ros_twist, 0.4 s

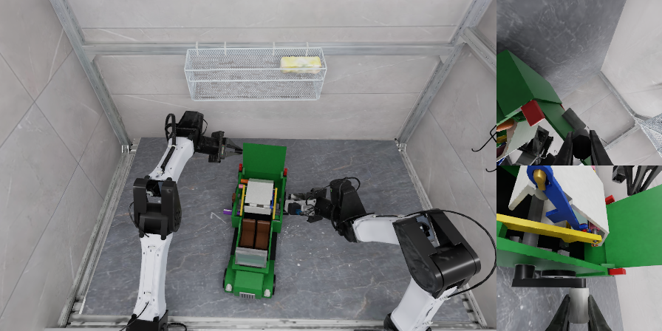R 405 -90 100, 62 64 -45, 64 -8 77, 17. L 560 106 155, 24 -82 -52, 82 -11 56, 18. Camera -111 65 899, 63 0 -78, 0 -100 0

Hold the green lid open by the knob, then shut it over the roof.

right_twist: {linear: {x: 0.022, y: -0.004, z: -0.021}, angular: {x: 0.00, y: 0.00, z: 0.00}}
right_gripper: {position: 0.000}
left_twist: {linear: {x: 0.000, y: -0.001, z: 0.000}, angular: {x: 0.00, y: 0.00, z: 0.00}}
left_gripper: {position: 0.000}
